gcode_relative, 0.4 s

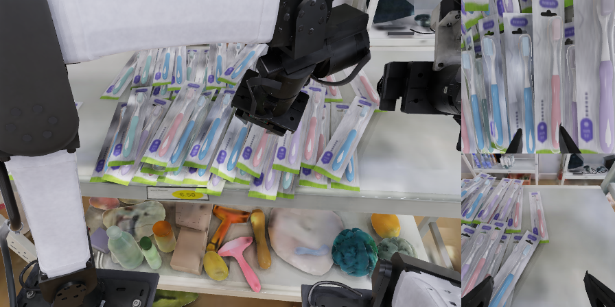R 273 -267 138, 85 2 -52, 1 -100 -1, 92. L 259 -34 71, 43 20 -88, -21 -93 -31, 34. Camera -146 -46 417, 69 11 -72, 10 -99 -5

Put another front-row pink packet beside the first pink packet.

T2 G91 G1 X0.1 Y-9.7 Z-0.3 A0.5 B0.4 C-0.2 S35.1
